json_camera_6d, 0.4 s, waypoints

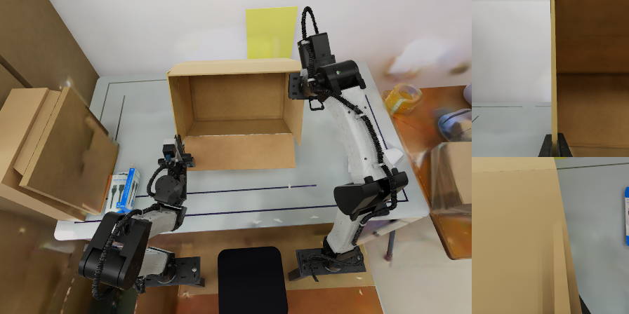R 193 -203 753, 2 -19 98, 100 0 -2, 28. L -182 -58 800, -5 -95 30, 100 -6 0, 4. Camera 895, -2 -48 -88
{"right": {"position": [0.193, -0.203, 0.753], "rotation": [-0.005, -0.981, -0.192, 1.000, -0.001, -0.018], "gripper": 0.028}, "left": {"position": [-0.182, -0.058, 0.800], "rotation": [-0.017, -0.295, -0.955, 0.998, -0.055, -0.001], "gripper": 0.004}}

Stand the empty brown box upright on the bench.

{"right": {"position": [0.197, -0.188, 0.704], "rotation": [-0.020, -0.976, -0.219, 1.000, -0.015, -0.025], "gripper": 0.094}, "left": {"position": [-0.186, -0.107, 0.800], "rotation": [-0.017, -0.490, -0.872, 0.999, -0.053, 0.011], "gripper": 0.000}}
